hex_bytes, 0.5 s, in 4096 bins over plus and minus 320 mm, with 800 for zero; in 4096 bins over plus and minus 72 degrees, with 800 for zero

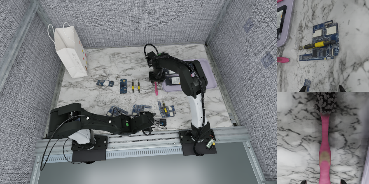R 102 870 547, -1 100 2, 100 1 5, 35. L 75 804 276, 61 63 48, 12 53 -84, 33. Camera 902, -2 88 48, 100 2 0

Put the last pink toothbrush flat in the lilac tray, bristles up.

7FF8018047FE7FF80D9C78077FF7FE8038057FBA29
